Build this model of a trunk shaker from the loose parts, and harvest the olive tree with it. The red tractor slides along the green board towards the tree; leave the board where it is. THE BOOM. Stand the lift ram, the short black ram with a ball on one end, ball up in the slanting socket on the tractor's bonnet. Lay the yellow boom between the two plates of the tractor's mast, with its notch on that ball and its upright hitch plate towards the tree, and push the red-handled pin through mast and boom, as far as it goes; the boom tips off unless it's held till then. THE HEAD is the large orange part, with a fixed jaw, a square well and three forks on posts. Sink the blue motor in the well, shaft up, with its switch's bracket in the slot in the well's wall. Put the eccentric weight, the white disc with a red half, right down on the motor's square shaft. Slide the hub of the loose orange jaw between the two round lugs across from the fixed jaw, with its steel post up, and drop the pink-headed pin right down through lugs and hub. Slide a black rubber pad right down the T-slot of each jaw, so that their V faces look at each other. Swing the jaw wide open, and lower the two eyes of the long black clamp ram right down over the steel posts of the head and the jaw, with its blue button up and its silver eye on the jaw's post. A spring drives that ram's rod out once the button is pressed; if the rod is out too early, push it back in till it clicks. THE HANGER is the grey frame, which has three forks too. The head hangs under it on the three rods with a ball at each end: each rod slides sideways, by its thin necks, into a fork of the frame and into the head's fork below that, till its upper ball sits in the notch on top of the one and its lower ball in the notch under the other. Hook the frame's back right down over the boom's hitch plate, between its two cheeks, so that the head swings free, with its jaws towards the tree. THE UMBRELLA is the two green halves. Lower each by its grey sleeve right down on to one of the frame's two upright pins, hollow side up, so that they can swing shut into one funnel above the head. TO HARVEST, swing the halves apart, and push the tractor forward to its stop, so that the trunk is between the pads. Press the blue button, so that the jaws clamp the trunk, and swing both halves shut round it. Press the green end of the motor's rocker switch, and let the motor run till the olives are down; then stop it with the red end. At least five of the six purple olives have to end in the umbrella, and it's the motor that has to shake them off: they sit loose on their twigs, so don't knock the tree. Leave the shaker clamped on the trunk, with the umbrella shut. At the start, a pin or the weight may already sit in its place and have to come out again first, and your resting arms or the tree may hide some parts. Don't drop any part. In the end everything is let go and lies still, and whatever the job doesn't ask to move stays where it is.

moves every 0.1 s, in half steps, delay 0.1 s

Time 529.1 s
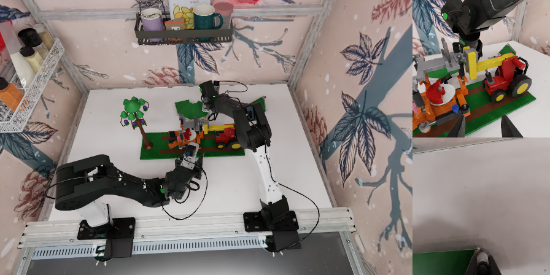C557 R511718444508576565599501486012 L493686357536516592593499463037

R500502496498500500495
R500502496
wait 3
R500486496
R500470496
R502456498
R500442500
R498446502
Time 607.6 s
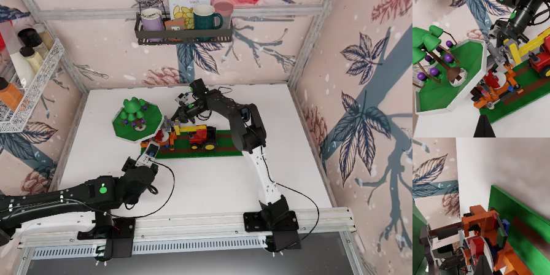C557 R458700402413546480545589509000 L448672348506528596586547481000

R527502519498508496500
R527502519498508496500
R525502517498506496500
R523502515498506496500
R518500509
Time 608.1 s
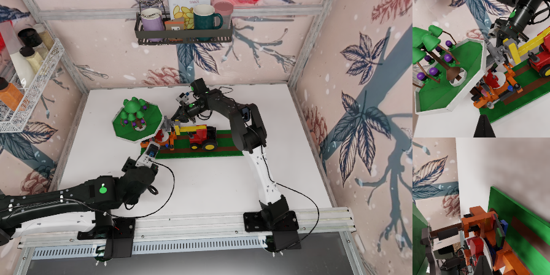C557 R460700404413546482546589507000 L448672348506528596586547481000

R508500502
hold
R498496496
R496496496
R496494496
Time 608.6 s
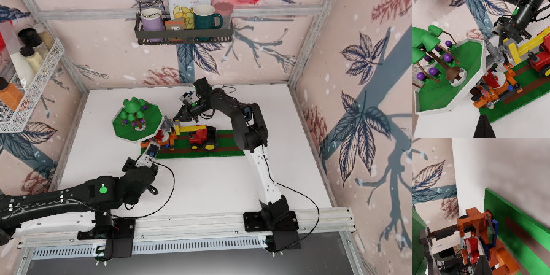C557 R462701405414547483547588506000 L448672348506528596586547481000

R496494498
R496494498
R496494498
R496494498
R498494498
R498494498
R500494500
R500494500
R490500498
R480504495502498502500
R472508493
R470514495
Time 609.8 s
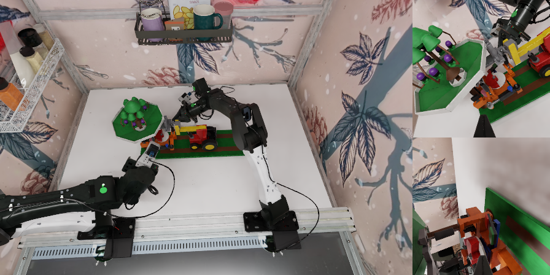C557 R460701403414547482547588508000 L449672348506528596586547481000

R472520499502502502500
R476526501
R484532503
R490532508
R496532508
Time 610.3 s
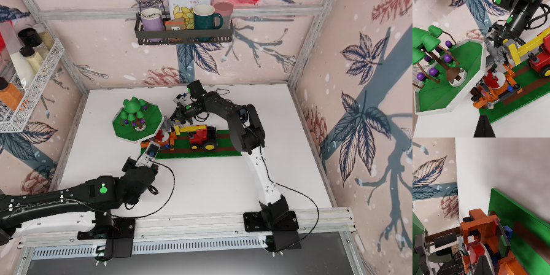C557 R456701402413547482545589510000 L449672348506528596586547481000

R500536508
R500540506494502498500
R500542504494502498500
R500544504494502498500
R500548504494502498500
